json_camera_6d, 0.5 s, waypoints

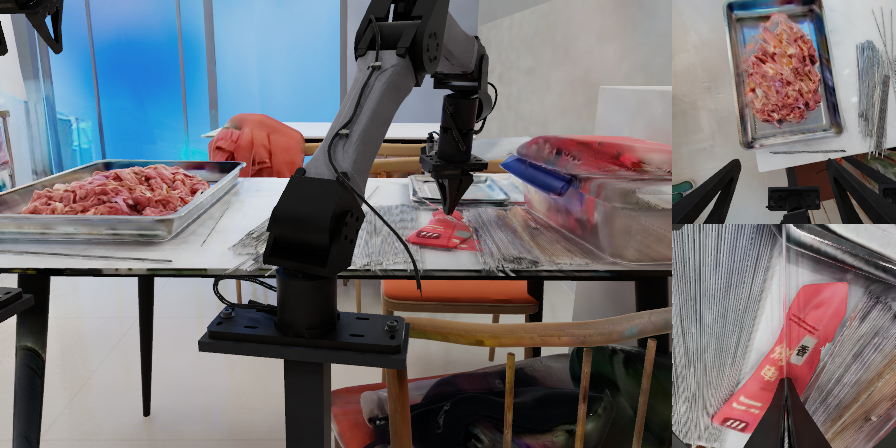R 199 -30 990, -3 93 35, 97 -6 24, 2. L -471 -274 856, 11 73 67, 98 4 -20, 92. Camera 262, 0 -97 -26
{"right": {"position": [0.199, -0.030, 0.990], "rotation": [-0.247, -0.352, 0.903, 0.968, -0.057, 0.243], "gripper": 0.002}, "left": {"position": [-0.471, -0.274, 0.856], "rotation": [0.170, -0.682, 0.712, 0.980, 0.039, -0.196], "gripper": 0.092}}

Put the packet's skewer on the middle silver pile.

{"right": {"position": [0.183, -0.055, 0.999], "rotation": [-0.245, -0.357, 0.902, 0.969, -0.060, 0.239], "gripper": 0.000}, "left": {"position": [-0.471, -0.274, 0.856], "rotation": [0.170, -0.682, 0.711, 0.980, 0.039, -0.196], "gripper": 0.092}}
